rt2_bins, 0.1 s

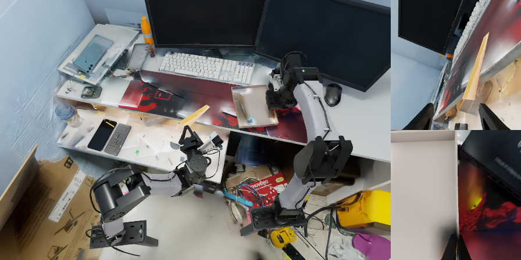R 382 -339 210, 28 0 -96, -2 -100 -1, 2. L 318 -3 183, 100 4 -1, 1 -40 -91, 58. Camera -97 5 936, 49 -3 -87, -10 -99 -2

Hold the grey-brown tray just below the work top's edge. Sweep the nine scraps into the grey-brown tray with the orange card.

0 128 128 128 128 128 128 255 128 128 128 128 128 128 95
